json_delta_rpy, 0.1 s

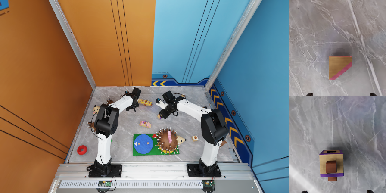R 375 -88 84, 26 23 -94, 71 -71 2, 60. L 461 177 65, 43 19 -88, 41 -91 0, 60. Camera -124 56 884, 65 0 -76, 0 -100 -1

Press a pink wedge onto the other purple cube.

{"right": {"position": {"x": 0.2, "y": -0.4, "z": 0.2}}}
